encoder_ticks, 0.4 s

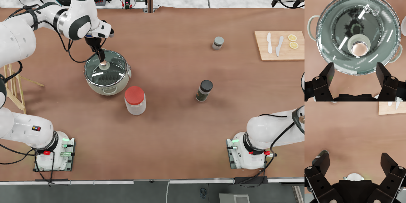R joints 0 -8 -6 -95 0 87 -1, 503 -571 489, 0 1 -100, -7 -100 -1, 88. L joints -10 -8 -22 -129 -2 118 24, 410 277 255, -5 6 -100, -81 -58 1, 76. Camera -223 -5 1148, 39 0 -92, 0 -100 0
2050,1959,1983,972,2049,3038,2032,88,1930,1960,1799,580,2026,3388,2319,76

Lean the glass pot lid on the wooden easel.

2050,1959,1983,972,2049,3038,2032,88,1922,1938,1794,542,2000,3452,2299,76
